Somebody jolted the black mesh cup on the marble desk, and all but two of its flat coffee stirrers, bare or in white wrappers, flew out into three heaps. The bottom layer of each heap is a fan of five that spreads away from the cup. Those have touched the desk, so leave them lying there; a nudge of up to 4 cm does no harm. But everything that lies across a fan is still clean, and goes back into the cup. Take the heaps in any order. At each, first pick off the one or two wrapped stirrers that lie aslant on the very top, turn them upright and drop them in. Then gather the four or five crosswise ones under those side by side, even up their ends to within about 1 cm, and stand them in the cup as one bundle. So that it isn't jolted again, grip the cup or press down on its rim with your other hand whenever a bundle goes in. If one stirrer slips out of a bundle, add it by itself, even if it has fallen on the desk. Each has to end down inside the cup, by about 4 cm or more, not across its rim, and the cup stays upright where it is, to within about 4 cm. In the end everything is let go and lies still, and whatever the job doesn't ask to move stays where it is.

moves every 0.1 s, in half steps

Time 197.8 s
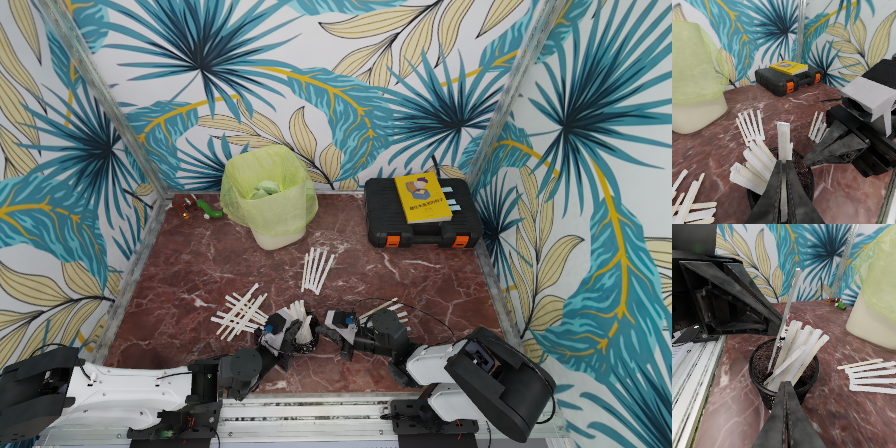C552 R490696317405521525525497597000 L481685318558524578580499441007

R506528494491500490500 L500510494505498488494
R506526494491500490500 L498510494505498490494
R505526494491500490500 L500508494505498490494
R506530492491500490500 L498506494505498490494
R506530494491500490500 L499508496503498491494
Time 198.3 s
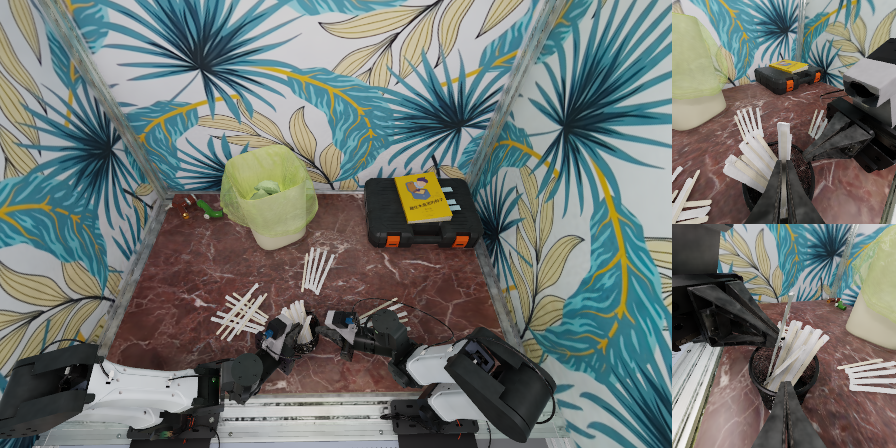C552 R490696317405521525525497597000 L481689318558523578581499441007

R506530494491500490500 L496508495503498491494
R505530494491500490500 L499504496504498493517
R505528494491500490500 L499498496504500493517
R506528494491500490500 L499494496504500493514
R505526494491500490500 L497494497504500493500
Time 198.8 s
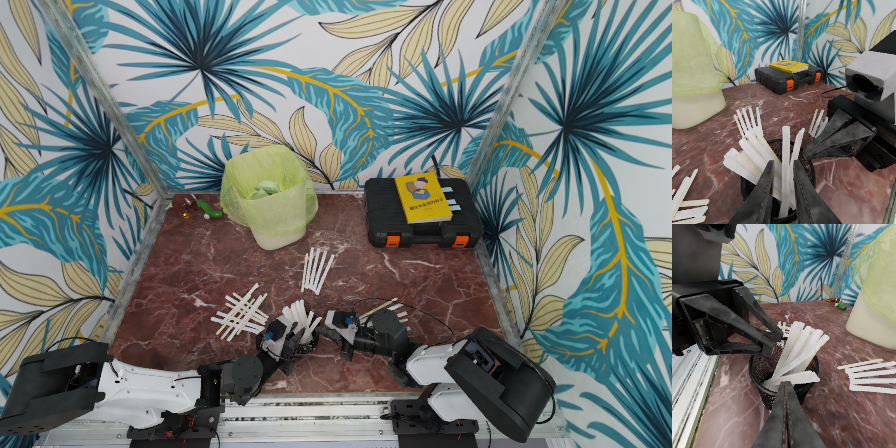C552 R490696317405521525525497597000 L481690318558522578581498441022

R506530494491500490500 L497496497502500493500
R506530492491500490500 L497498497503500495500
R506530492491500490500 L499496496
R505528494491500490500 L501496498
R506530494491500490500
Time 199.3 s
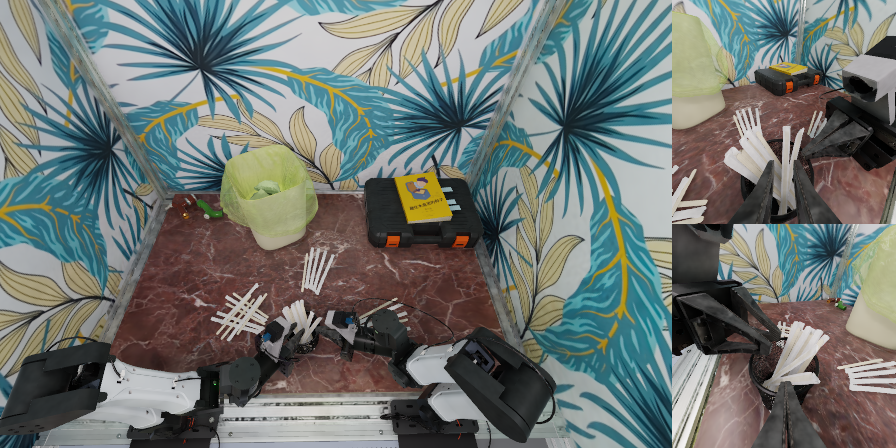C552 R490696317405521525525497597000 L481689317559520578581497441022

R506530494491500490500
R506528494491500490500
R505528494491500490500
R505528494491500490500
R506530492491500490500
R505528494491500490500
R506530494491500490500
R506530494491500490500
R506528494491500490500
R505528494491500490500
R505528494491500490500 L474494485498506507500
R506530494491500490500 L450488467498510513500
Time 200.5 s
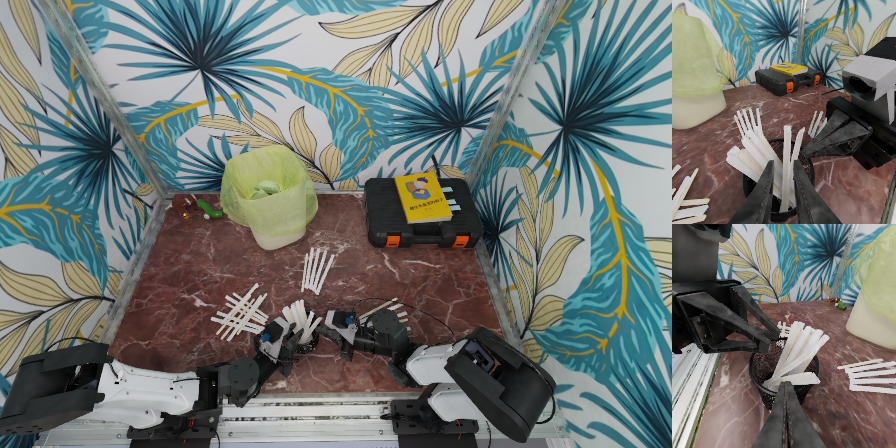C552 R490696317405521525525497597000 L479688316559520578580497440022

R506528494491500490500 L455486470498510513500
R506528494491500490500 L459502477496518526500
R504530493491500490500 L460532485493524544500
R506530494491500490500 L454540485490534555500
R506530492491500490500 L449528484489538552500
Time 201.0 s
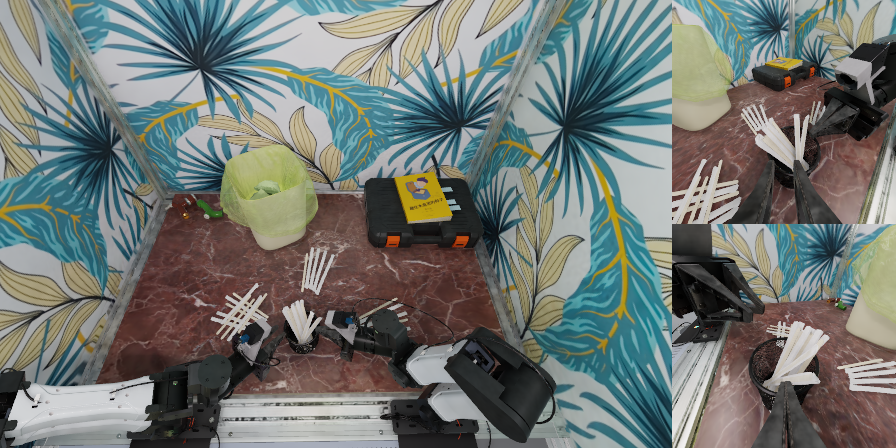C552 R490696317405521525525497597000 L469685314563528572574505433022

R505526494491500490500 L451532482488544556500
R506528494491500490500 L449540476486548557500
R505530494491500490500 L446548473484552557477
R506530494491500490500 L446542468483554553477
R506530494491500490500 L448536466484558549491
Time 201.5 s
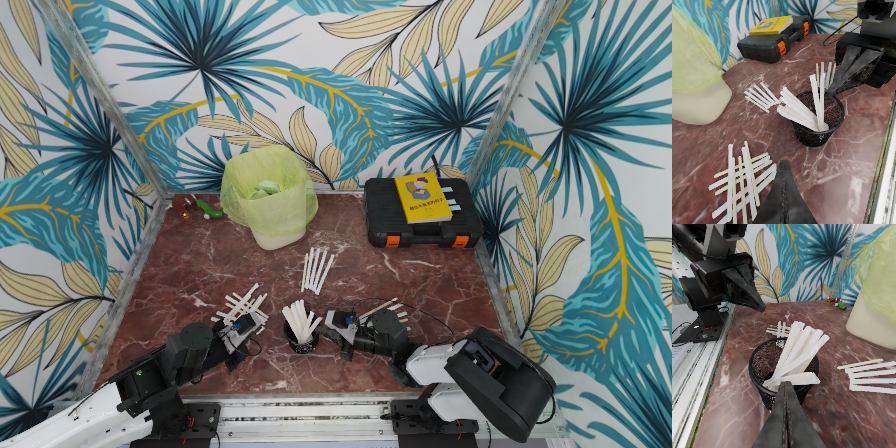C552 R490696317405521525525497597000 L455690316561553559558522421000

R505526494491500490500 L452528465484560545500
R505528494491500490500 L452528466486562542500
R506528494491500490500 L454528466485562540500
R506530494491500490500 L457526469486562536500
R506530494491500490500 L456522474490562535500
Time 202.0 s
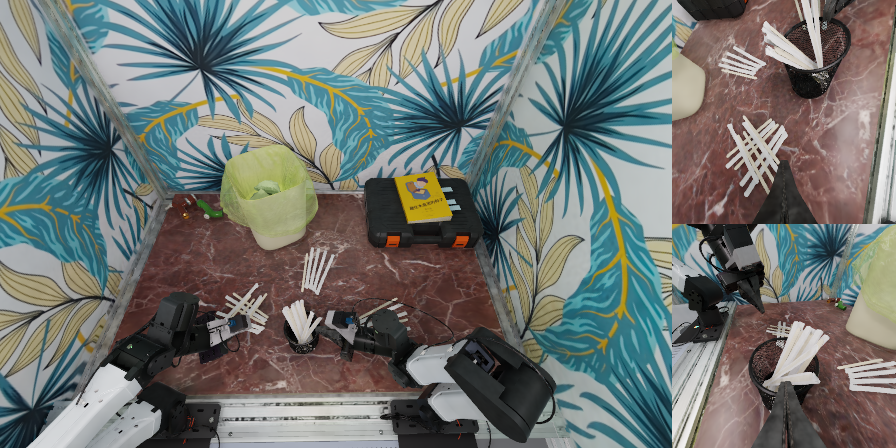C552 R490696317405521525525497597000 L441698316552577538529525408000

R506530494491500490500 L456520480491560532500
R505528494491500490500 L454518485493558531500
R506528494491500490500 L455518489493554531500
R506528494491500490500 L453520491493552533500
R505530494491500490500 L452524494492548536500
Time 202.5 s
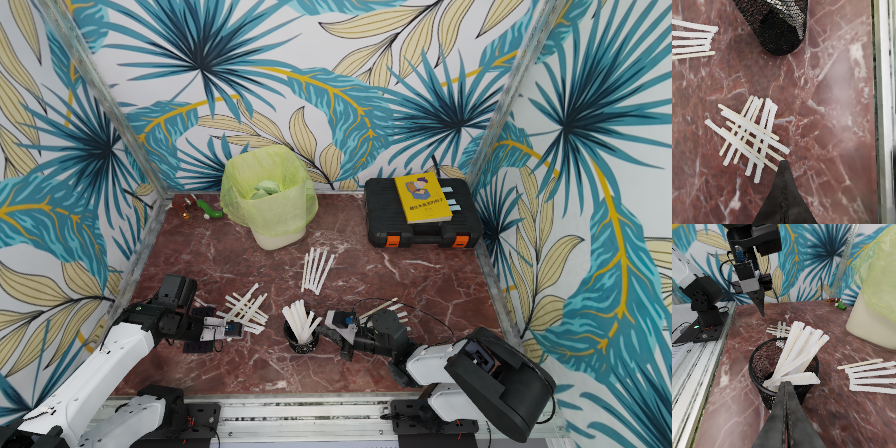C552 R490696317405521525525497597000 L432705317540590517495520402000

R506530494491500490500 L449524499495544537500
R506530492491500490500 L450526501493542540500
R505526494491500490500 L450528501491540540500
R505528494491500490500 L454528501491538540500
R506530494491500490500 L460524500493534538500
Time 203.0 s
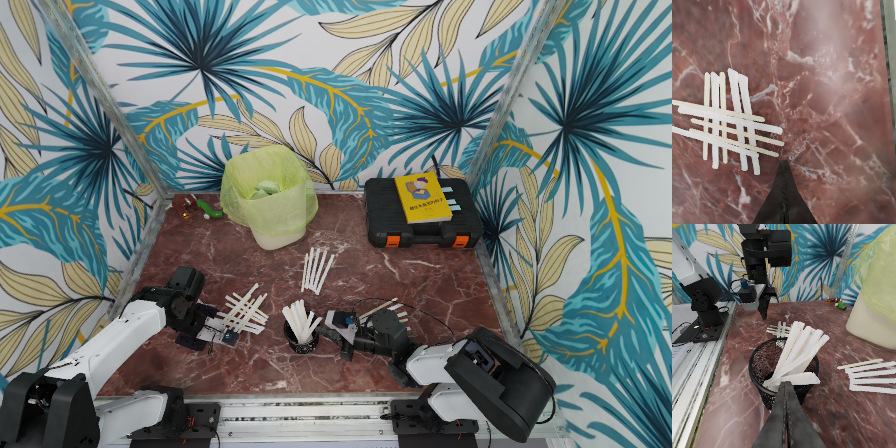C552 R490696317405521525525497597000 L423713318518598504466510406000

R506530494491500490500 L473516500494528529500
R505528494491500490500 L480510502496520522500
R506528494491500490500 L485508505496514516500
R506528494491500490500 L490508503498512513500
R506530494491500490500 L492510500497510511500
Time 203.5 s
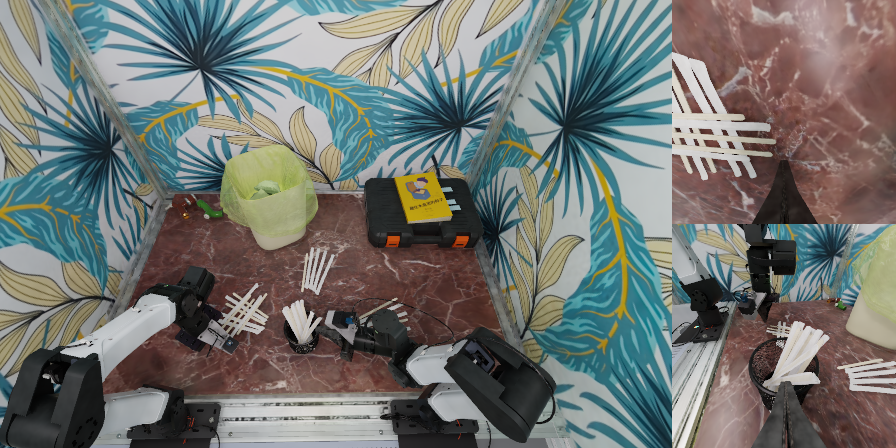C552 R490696317405521525525497597000 L419717319505600502454503411000

R506530494491500490500 L494510500497508509500
R506530492491500490500 L493512496494506508500
R505528494491500490500 L495512491494506506500
R505528494491500490500 L497508489493504504500
R506530494491500490500 L498504486494502502500
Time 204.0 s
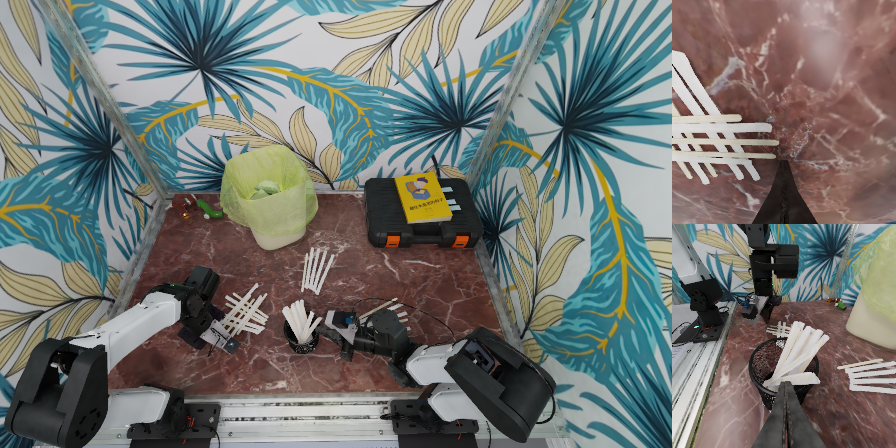C552 R490696317405521525525497597000 L418719320500600503450502414000

R506528494491500490500 L499502484492500500500
R506528494491500490500 L499500482492500500500
R505528494491500490500 L501500481491500499500
R504530493491500490500 L501500481491500499500
R506530494491500490500 L501500481491500499500
R506530494491500490500 L501500483493498498500
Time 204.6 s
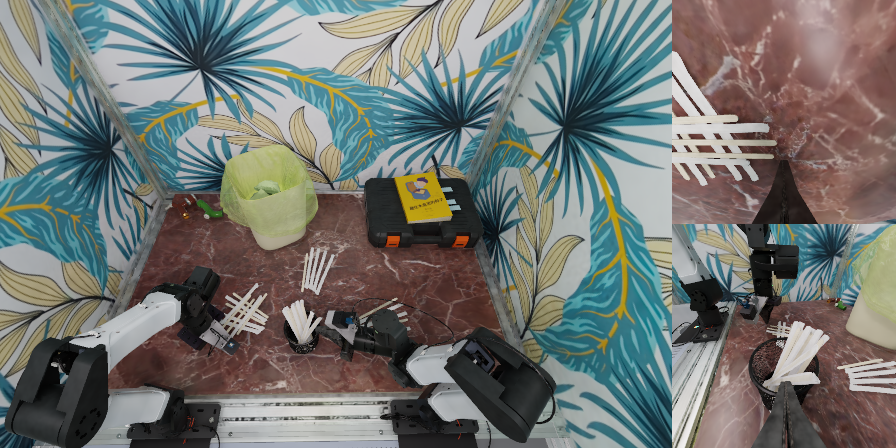C552 R490696317405521525525497597000 L418719320499600502449501414000

R505528494491500490500 L502500487493498498500
R505528494491500490500 L501500491
R505528494491500490500 L503500495
R505528494491500490500
R506528494491500490500
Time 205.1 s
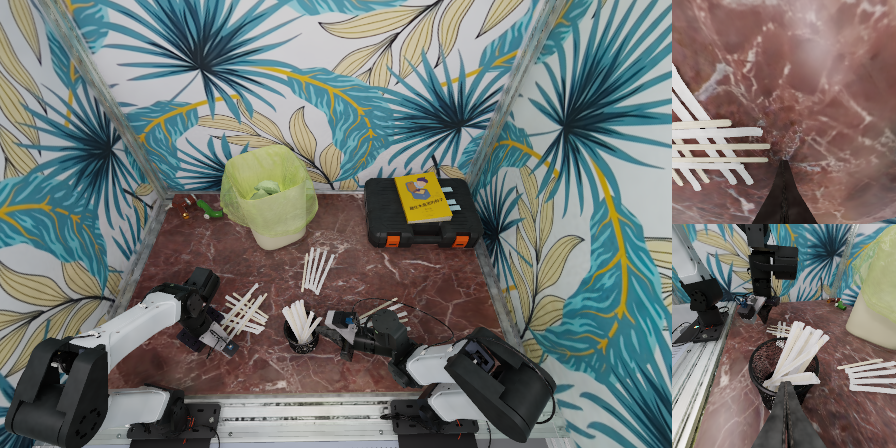C552 R490696317405521525525497597000 L418719318499600499449499414000

R506528494491500490500
R505528494491500490500
R506530492491500490500
R506530494491500490500 L497508503
R506530494491500490500 L493516504
R506530494491500490500 L498518513
R506528494491500490500 L505516524
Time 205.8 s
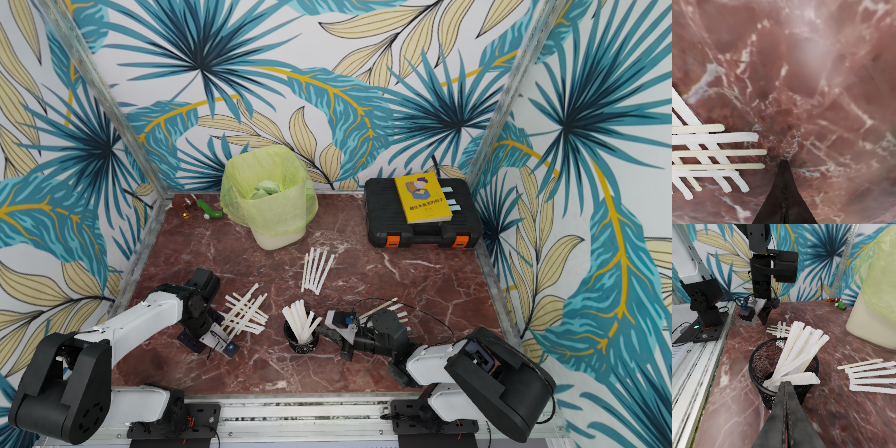C552 R490696317405521525525497597000 L418721317499600496450496414000

R505528494491500490500 L510510533506502500500
R505528494491500490500 L514504538508502500500
R506530494491500490500 L517504543510500499500
R505528494491500490500 L519502549512500498500
R505528494491500490500 L521502550514500498500
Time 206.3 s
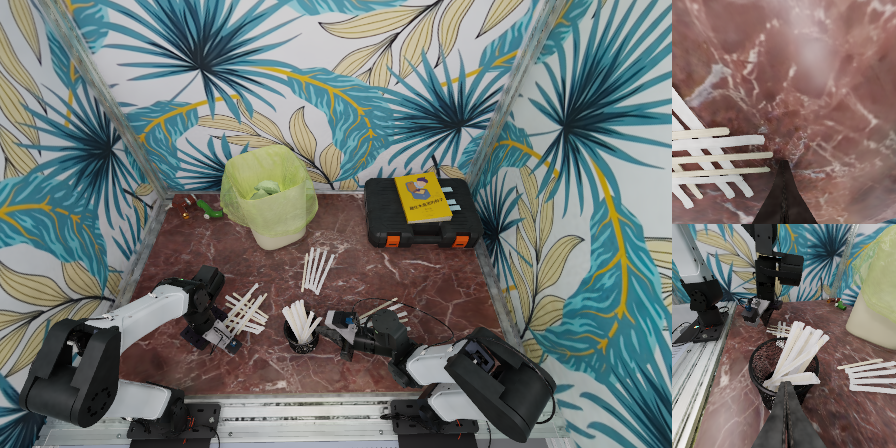C552 R490696317405521525525497597000 L419721319498600493449493414000

R505528494491500490500 L522502552514500498500
R505528494491500490500 L522502552514500498500
R506528494491500490500 L523502554513500496500
R506528494491500490500 L521500548511498497500
R506530494491500490500 L520496546511498497500
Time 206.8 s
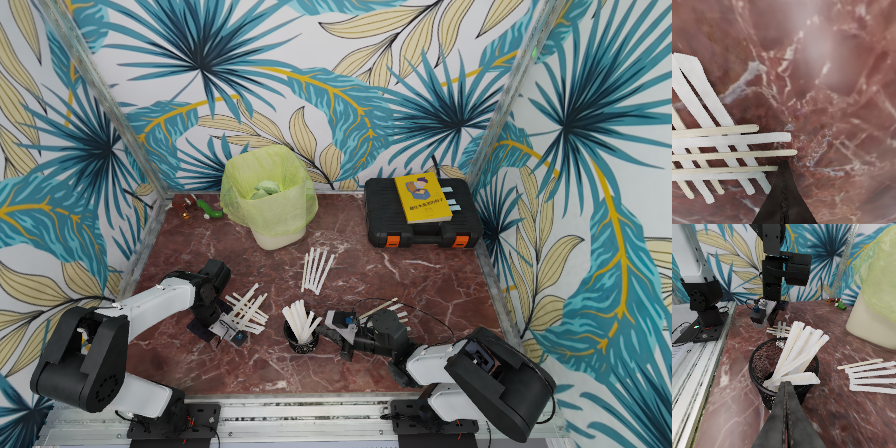C552 R490696317405521525525497597000 L421721324498600495449495414000

R506530494491500490500 L516494539511500497500
R504530493491500490500 L514494531510500497500
R506528494491500490500 L509494524508500498500
R505528494491500490500 L508492520508500498500
R505528494491500490500 L508490519508500498500
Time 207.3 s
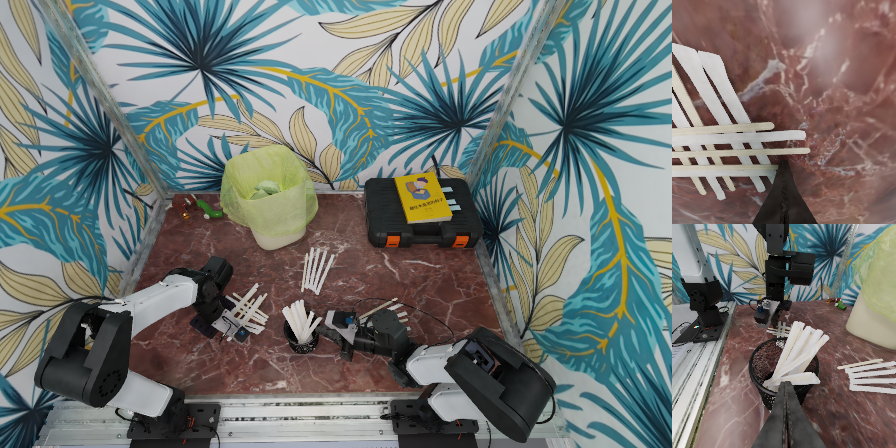C552 R490696317405521525525497597000 L423721327499600496449496414000

R506530494491500490500 L507488517506500500500
R506528494491500490500 L497484489506500500500
R505528494491500490500 L484480461506500500500
R506530492491500490500 L483482457
R506530494491500490500 L490490440
R506530494491500490500 L499502434
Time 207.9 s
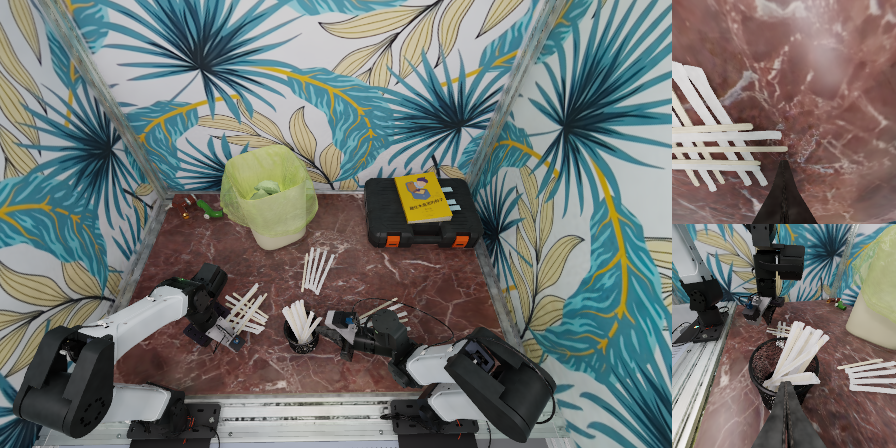C552 R490696317405521525525497597000 L421719320500600499449499414000

R505528494491500490500 L500512446
R505528494491500490500 L503512474
R505528494491500490500 L501510504
R506528492491500490500 L502512514
R506528494491500490500 L504510520
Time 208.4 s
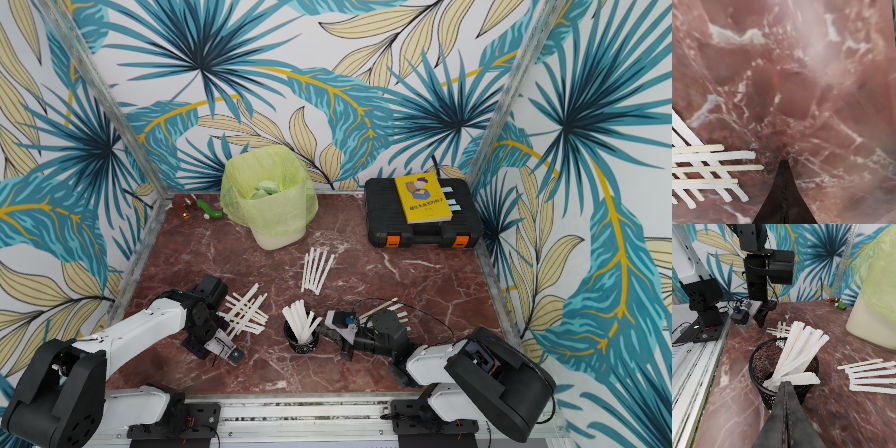C552 R490696317405521525525497597000 L421721314499600497449497414000

R504530493491500490500 L508508525
R506530492491500490500 L511504530506498500500
R506530494491500490500 L515504537508498500500
R505528494491500490500 L520504544510500499500
R506530494491500490500 L523504549511500497500
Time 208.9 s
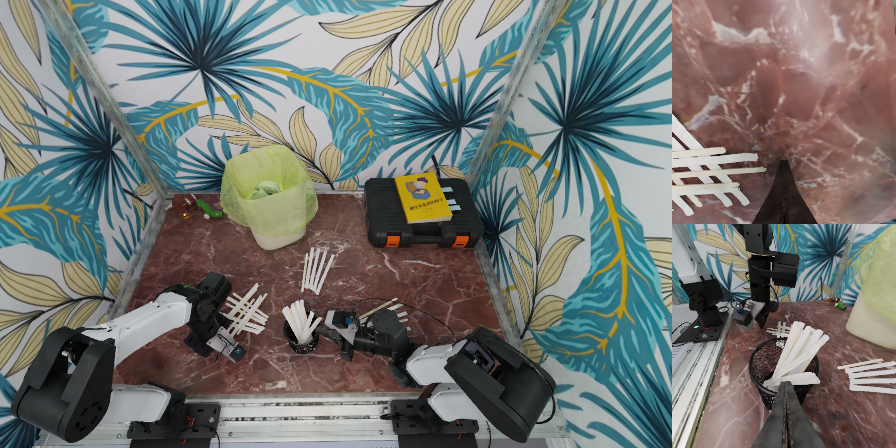C552 R490696317405521525525497597000 L422721315497600493449493414000

R506528494491500490500 L525504555513500496500
R505528494491500490500 L526504557513500496500
R506528494491500490500 L526502559515500495500
R506530494491500490500 L529502560515500495500
R506528494491500490500 L526500557515500495500
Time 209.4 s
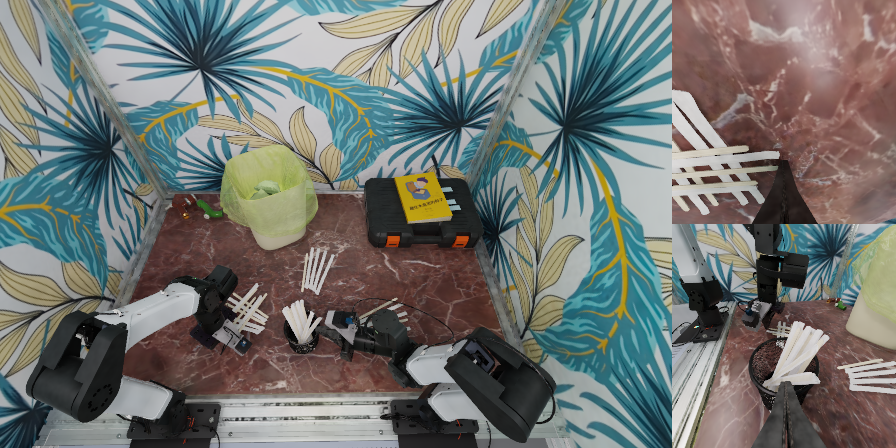C552 R490696317405521525525497597000 L425721320497600493449492414000

R506530494491500490500 L525496553515500495500
R505530494491500490500 L520494544515498495500
R505530494491500490500 L517494535511498497500
R506528494491500490500 L512494526510500497500
R505524494491500492500 L511492522508500498500
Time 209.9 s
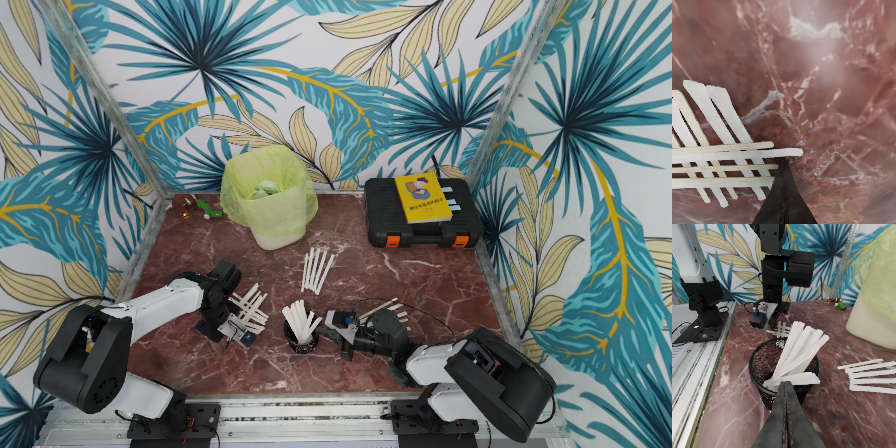C552 R490696317405521525525497597000 L427721324498600497449496414000

R505526494491500490500 L508490519508500498500
R506530494491500490500 L508488519508500498500
R506528494491500490500 L499484490506500498500
R506530492491500490500 L489480464506500498500
R506528492491500490500 L492484438506500498500
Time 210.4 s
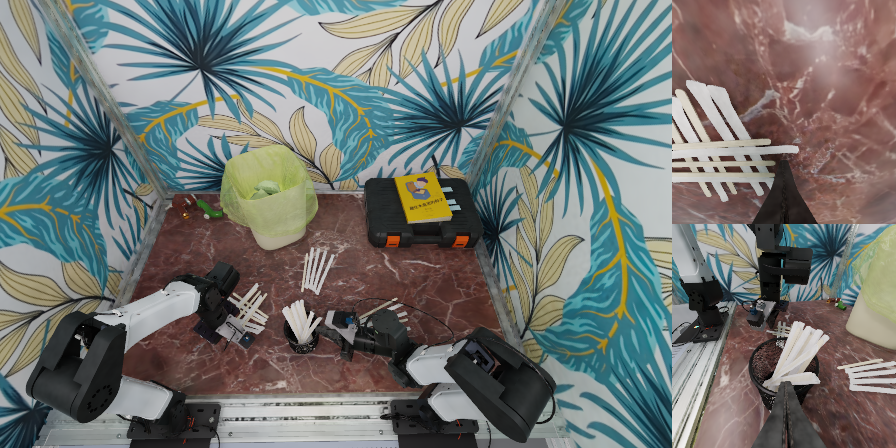C552 R490696317405521525525497597000 L426719322499600499449499414000

R506530494491500490500 L499494421
R506530494491500490500 L505508446
R506530492491500490500 L505514475
R505530494491500490500 L503514503
R506530494491500490500 L502512514
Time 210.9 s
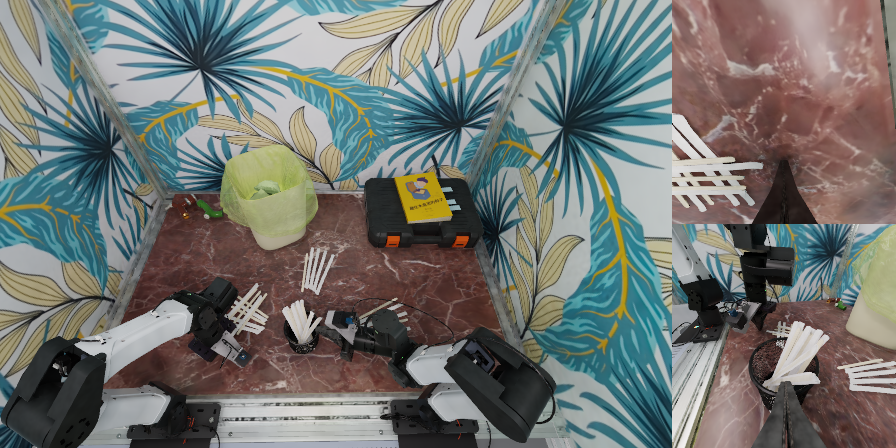C552 R490696317405521525525497597000 L426721313499600498449497414000

R505528494491500490500 L506510521
R505526494491500490500 L509506524
R505528494491500490500 L513504529
R506530494491500490500 L518504538508498498500
R506530494491500490500 L520504544510498497500
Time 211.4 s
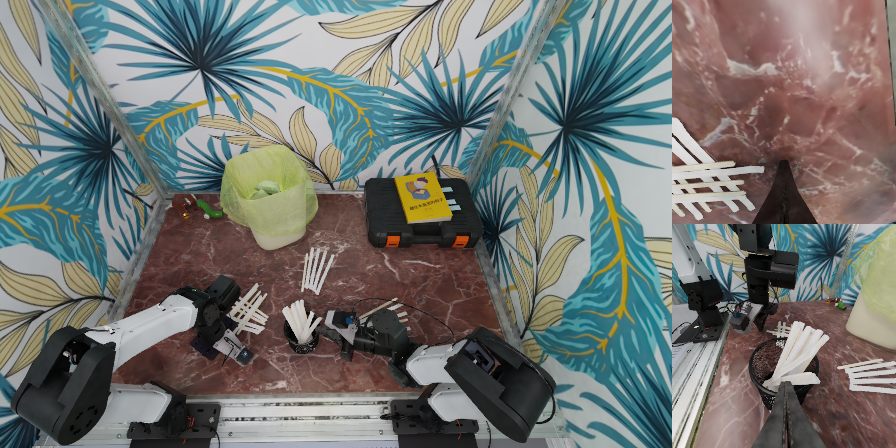C552 R490696317405521525525497597000 L426721313497600494449493414000

R505528494491500490500 L523504549511498495500
R505528494491500490500 L525502555513500494500
R505528494491500490500 L528502558515500493500
R505528494491500490500 L528500556515500493500
R506528494491500490500 L527496554515500493500
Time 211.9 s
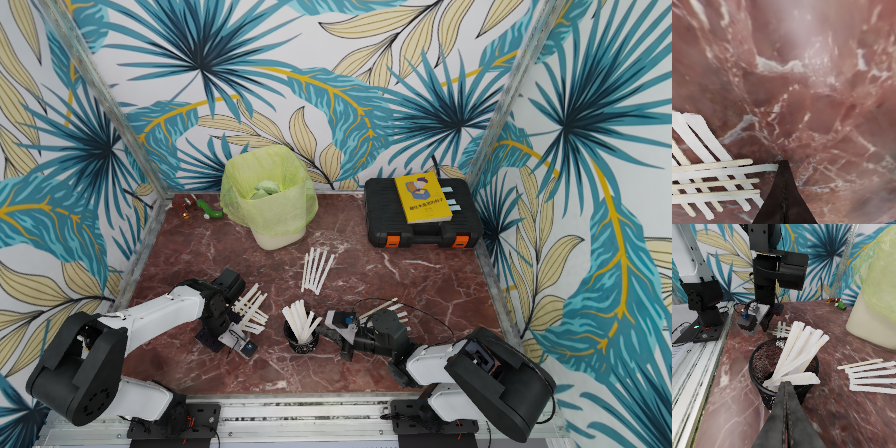C552 R490696317405521525525497597000 L428721318497600493450493414000

R506528494491500490500 L522494546515500493500
R506528494491500490500 L519494536513500496500
R506530494491500490500 L514494527510500497500
R506530492491500490500 L511492522508500498500
R506530494491500490500 L508490520508500498500
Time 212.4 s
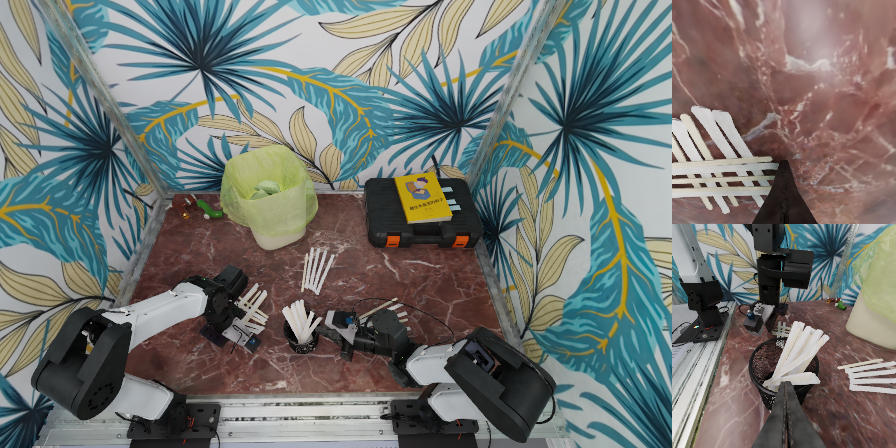C552 R490696317405521525525497597000 L430721321498600496450496414000

R506530494491500490500 L508490519508500498500
R504530493491500490500 L506474513508500498500
R505528494491500490500 L502458508508500498500
R506528494491500490500 L509444524506486498500
R505526494491500490500 L517438543506472498500
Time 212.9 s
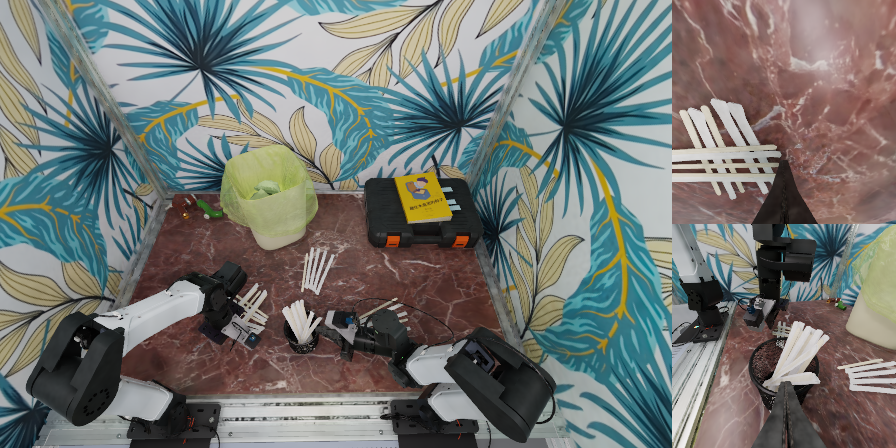C552 R490696317405521525525497597000 L431716323499600498452498413000

R505528494491500490500 L526446565504462499540
R506530494491500490500 L528460573501456502540
R506530494491500490500 L516480547499466502540
R506530492491500490500 L515486543499468502537
R505528494491500490500 L513486542499470502530
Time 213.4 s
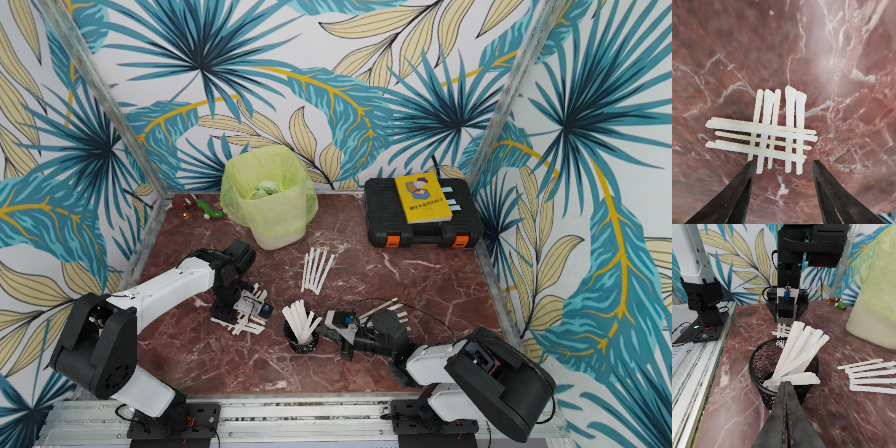C552 R490696317405521525525497597000 L436710335499600499470499405068

R505528494491500490500 L518486553501470502513
R506528494491500490500 L513488542502478499500
R506530494491500490500 L509492531502480499500
R505530494491500490500 L506492527502482501500
R504530493491500490500 L507494531502482501500
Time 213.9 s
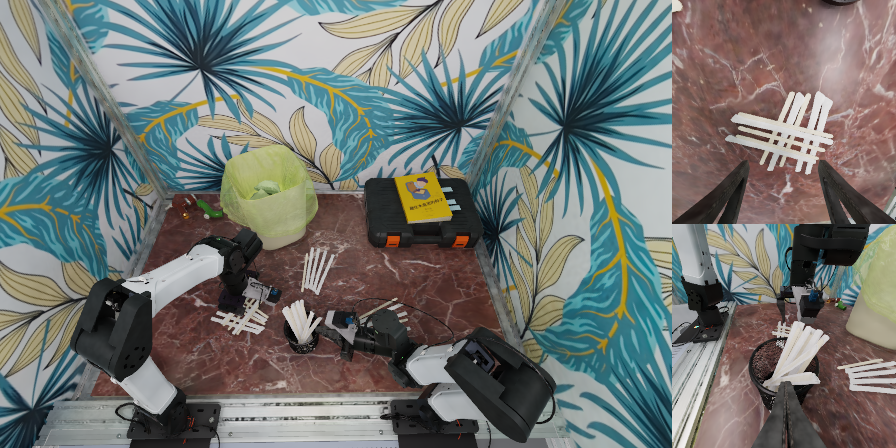C552 R490696317405521525525497597000 L439709341499600498482498402074

R506526494491500490500 L507494531502484499500
R505526494491500490500 L507494529502486499500
R505528494491500490500 L506494527502486501500
R506530494491500490500 L506494527504486501500
R506530494491500490500 L504494526504486501500
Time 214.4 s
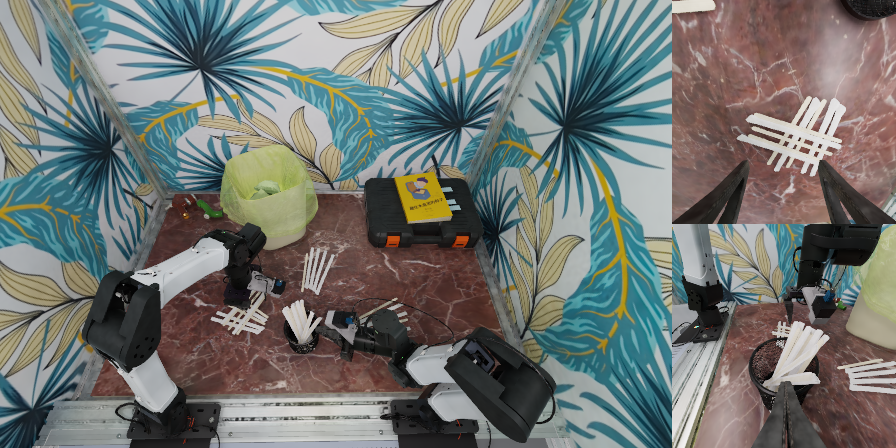C552 R490696317405521525525497597000 L441709345499600498489498401074

R505530494491500490500 L503494522504490501500
R505528494491500490500 L501494516502492501500
R506528494491500490500 L500496513
R505526494491500490500 L499496511
R506528494491500490500 L499496511
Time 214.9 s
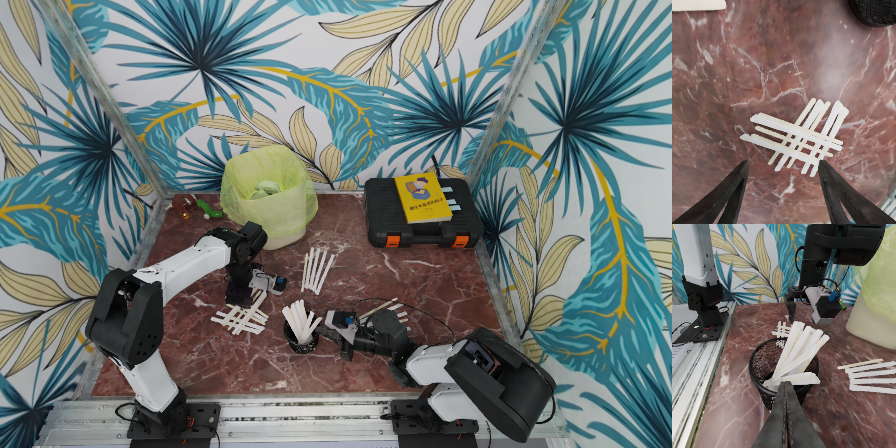C552 R490696317405521525525497597000 L441709346499600498492498400074

R506530494491500490500 L500496513
R506530494491500490500 L500496513
R506530492491500490500 L499498509
R505530494491500490500 L495500506
R506530494491500490500 L495500504
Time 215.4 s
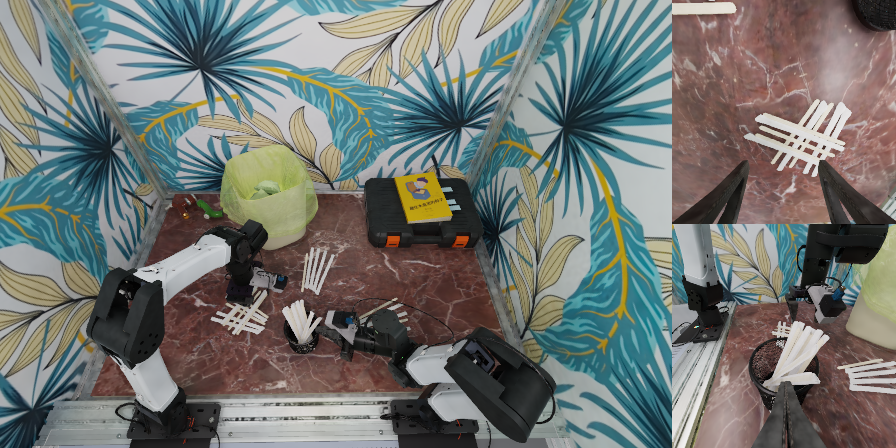C552 R490696317405521525525497597000 L441708347499600499493499400074

R506528494491500490500 L495500504
R505524494491500492500
R506528494491500490500
R506530494491500490500
R505528494491500490500
R504530493491500490500
R506528494491500490500
R506528494491500490500
R505528494491500490500 L504500507501496498500
R506530494491500490500 L506500513501492498500
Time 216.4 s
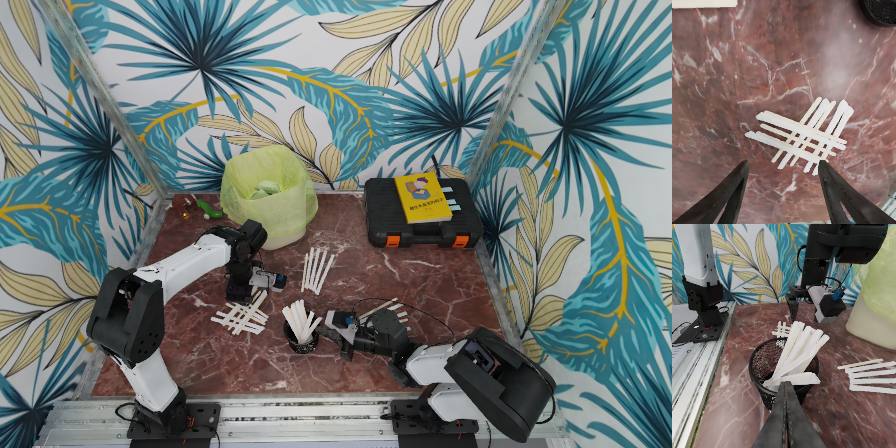C552 R490696317405521525525497597000 L441708348499600499494499400074

R506530494491500490500 L510500518501488498500
R505528494491500490500 L510500518499486498500
R505528494491500490500 L512500517499484498500
R505528494491500490500 L510498514499484498500
R506528494491500490500 L506500506498486499500
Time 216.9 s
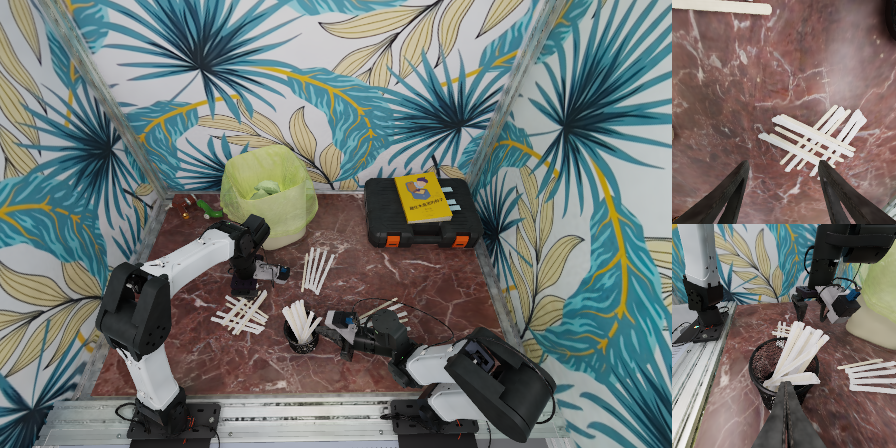C552 R490696317405521525525497597000 L443708352499600501501501400074

R506528494491500490500 L504500499498454499500
R505530494491500490500 L500500494498418499500
R506530494491500490500 L500500494498390499500
R506530494491500490500 L500500494498374499500
R505526494491500490500 L500500494498368499500
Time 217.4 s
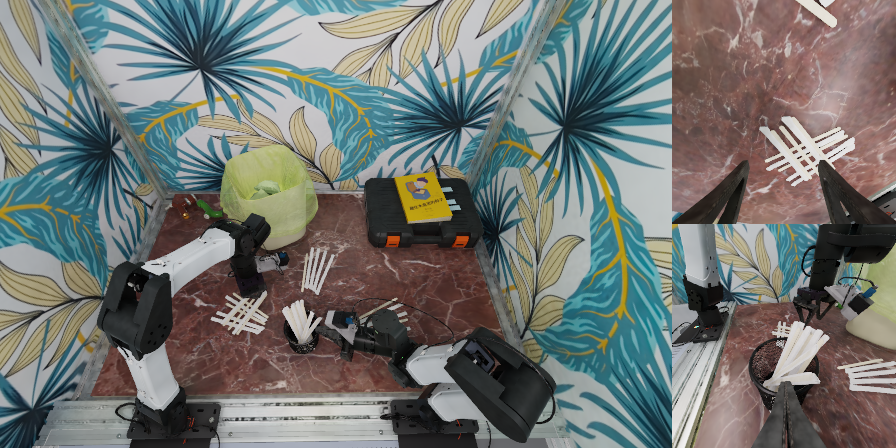C552 R490696317405521525525497597000 L443708353499600501549501413074

R505528494491500490500 L500500494498364499500
R506528494491500490500 L500500494498400499500
R506530492491500490500 L501500496498436499500
R506530494491500490500 L501500496498466501500
R506530494491500490500 L503500495498482501500
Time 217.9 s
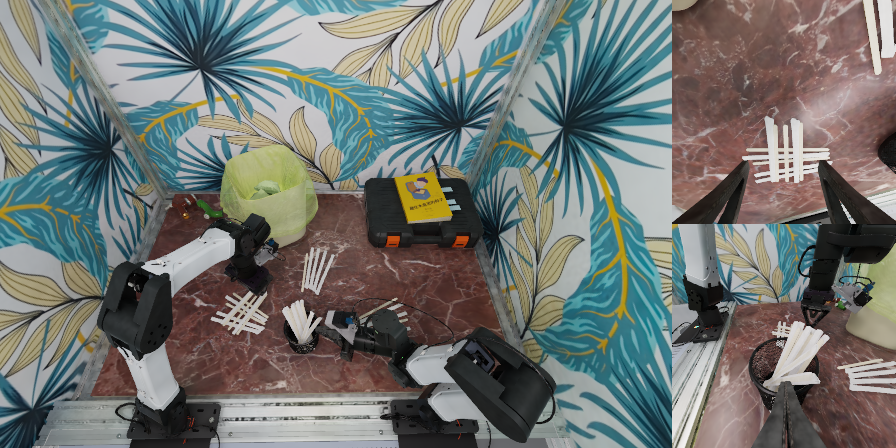C552 R490696317405521525525497597000 L443708352499600500584501446074

R506530494491500490500 L501500496498490501500
R505528494491500490500 L501500496
R505528494491500490500
R506528494491500490500
R506528494491500490500
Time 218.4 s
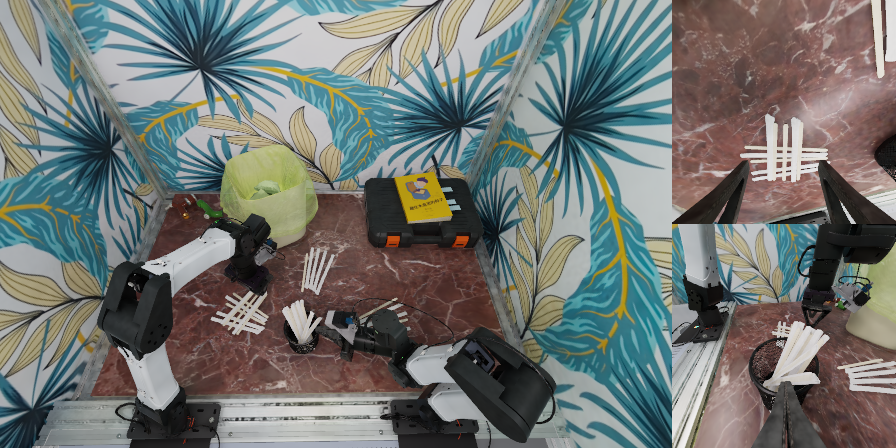C552 R490696317405521525525497597000 L443708352498600499586501450074

R505528494491500490500
R506530494491500490500
R506530494491500490500
R505530494491500490500
R506528494491500490500 L501522498
R505528494491500490500 L501544496499504498500
R505526494491500490500 L500566494
R506530494491500490500 L502578493
R506530494491500490500 L504562499
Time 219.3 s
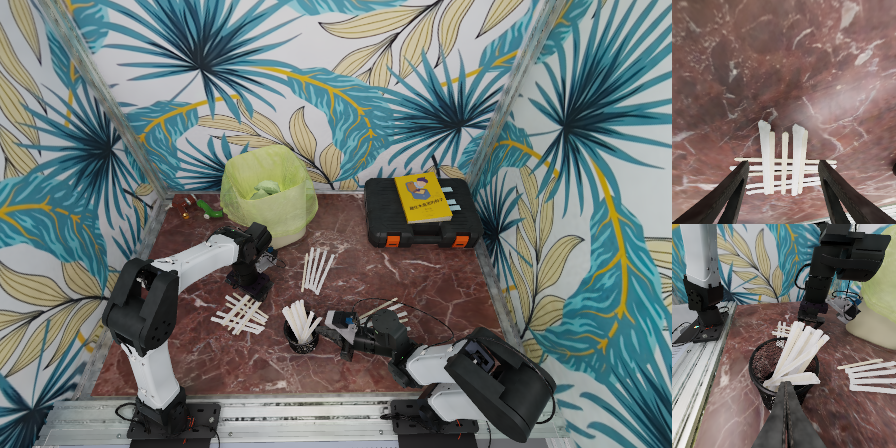C552 R490696317405521525525497597000 L442717350497600497586501450074

R506530494491500490500 L506544506505504496500
R506528494491500490500 L507528508507504496500
R505528494491500490500 L506524506505504496500
R506530494491500490500 L504522501
R506530494491500490500 L503518497
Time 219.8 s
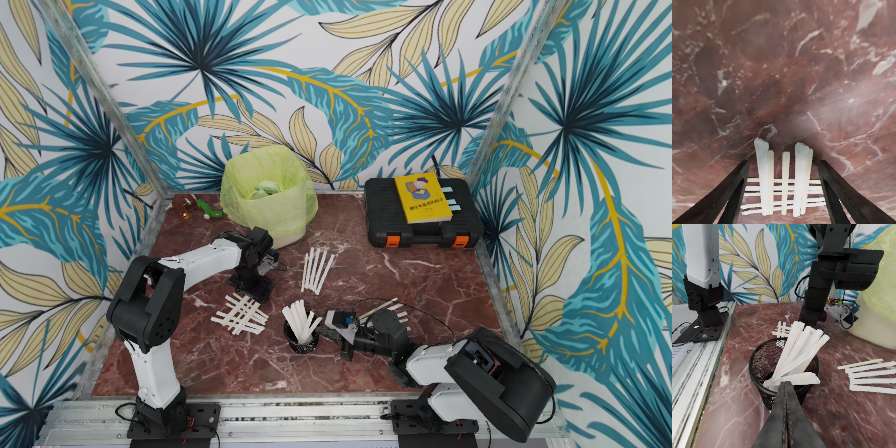C552 R490696317405521525525497597000 L442721352498600499586501450074

R505528494491500490500 L501512496499504498486
R505528494491500490500 L501510496499504498486
R506528494491500490500 L501510496500504500479
R505528494491500490500 L500510494500504500487
R505528494491500490500 L500510494500502500485
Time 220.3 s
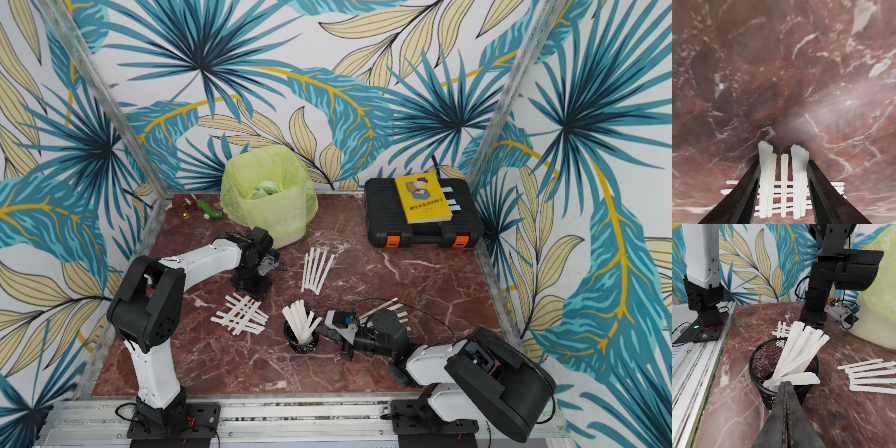C552 R490696317405521525525497597000 L443721352500600499586500449048

R506530494491500490500 L498508494500502500491
R506530494491500490500 L498508494500502500488
R505528494491500490500 L496508493499502502493
R505528494491500490500 L496508493499502502491
R506528494491500490500 L496508493499500502494
